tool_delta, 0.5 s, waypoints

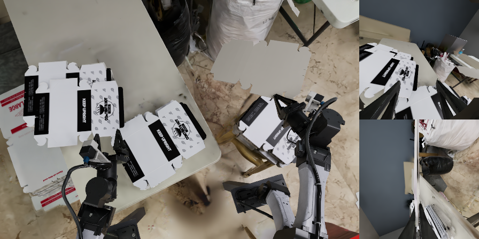R 324 792 256, -41 34 84, 20 94 -28, 2. L -233 759 121, -8 14 99, 96 -26 12, 69. Camera 1028, -1 97 22, 100 1 0

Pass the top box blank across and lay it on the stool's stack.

R581633434490503504498 L481430501499488582501
